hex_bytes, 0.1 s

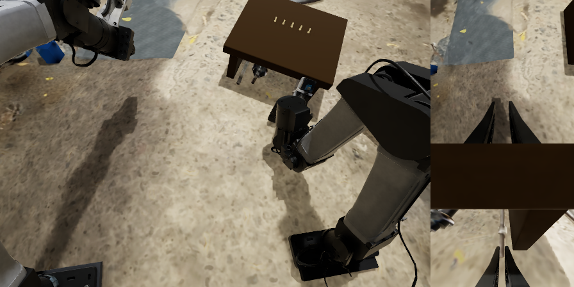R 271 534 377, 36 34 87, 92 1 -38, 10. L -190 427 437, 16 82 55, 96 0 -28, 23. Camera 745, 7 92 40, 100 -7 0

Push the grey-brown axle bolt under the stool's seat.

8148017FD7F580E811C25800800800800800800BEC
